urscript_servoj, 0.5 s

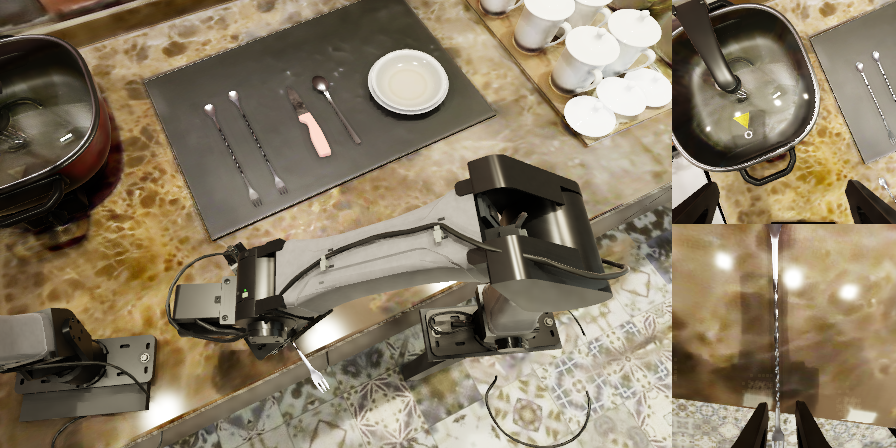R joints 87 101 69 -54 7 55, 30 11 58, 12 4 -99, 53 -85 3, 22. L joints 12 77 100 -85 6 12, 277 355 315, 46 1 -89, -2 -100 -2, 92. Camera -107 -54 713, 40 -4 -91, -9 -100 0
servoj([1.5248, 1.7690, 1.1961, -0.9396, 0.1303, 0.9642]) # right
rq_move(195) # right
servoj([0.2084, 1.3504, 1.7426, -1.4821, 0.0997, 0.2096]) # left
rq_move(0) # left

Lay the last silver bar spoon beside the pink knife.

servoj([1.5358, 1.8237, 1.0691, -0.7250, 0.1339, 0.9824]) # right
